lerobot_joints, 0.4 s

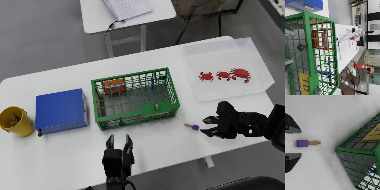R joints 3 -66 30 -112 -34 27 22, 370 -253 56, 38 53 -76, 82 -57 1, 36. L joints 6 46 -48 -132 39 16 50, 369 86 162, 90 -21 -37, -22 -98 0, 42. Camera 153 62 863, 46 -11 -88, -24 -97 0
{"right_j1.pos": 3.4, "right_j2.pos": -66.2, "right_j3.pos": 29.7, "right_j4.pos": -112.3, "right_j5.pos": -34.0, "right_j6.pos": 26.8, "right_j7.pos": 22.5, "right_grip.pos": 34, "left_j1.pos": 5.9, "left_j2.pos": 45.5, "left_j3.pos": -47.5, "left_j4.pos": -132.0, "left_j5.pos": 39.4, "left_j6.pos": 15.8, "left_j7.pos": 50.0, "left_grip.pos": 40}

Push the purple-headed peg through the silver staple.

{"right_j1.pos": -0.6, "right_j2.pos": -63.7, "right_j3.pos": 32.3, "right_j4.pos": -109.4, "right_j5.pos": -31.3, "right_j6.pos": 27.5, "right_j7.pos": 26.4, "right_grip.pos": 34, "left_j1.pos": 6.0, "left_j2.pos": 45.6, "left_j3.pos": -47.5, "left_j4.pos": -131.9, "left_j5.pos": 39.4, "left_j6.pos": 15.8, "left_j7.pos": 50.0, "left_grip.pos": 39}
